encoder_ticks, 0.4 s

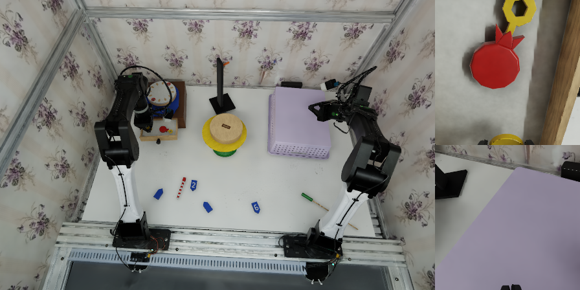R joints -17 118 91 -27 -47 -23, 515 -326 155, 61 58 -54, 51 -81 -30, 0. L joints 6 132 121 -83 0 87, 429 342 92, -6 -2 -100, -99 -15 6, 23. Camera -140 16 950, 50 3 -86, 5 -100 -1
1857,3391,3086,1745,1518,1788,0,2111,3551,3427,1103,2054,3035,23

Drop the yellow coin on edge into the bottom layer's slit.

1857,3391,3086,1745,1518,1788,0,2020,3232,3055,1503,2240,2619,17
